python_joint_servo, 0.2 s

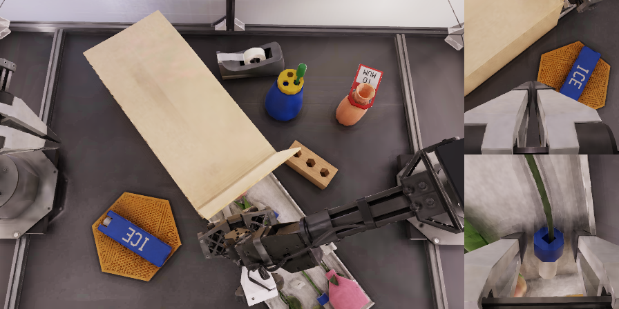R joints 17 30 6 -25 55 -80, -60 -6 22, 31 13 -94, -37 93 1, 34. L joints 0 -44 24 1 75 0, 1 225 343, 0 -57 -82, -100 0 0, 0. Camera -148 -5 773, 30 0 -95, 1 -100 1
right.servo_j([0.289, 0.525, 0.101, -0.445, 0.965, -1.404])
right.gripper.move(0.034)
left.servo_j([0.001, -0.773, 0.421, 0.012, 1.317, -0.005])
left.gripper.move(0.000)

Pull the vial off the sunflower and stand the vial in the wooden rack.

right.servo_j([0.288, 0.531, 0.100, -0.453, 0.966, -1.394])
right.gripper.move(0.000)
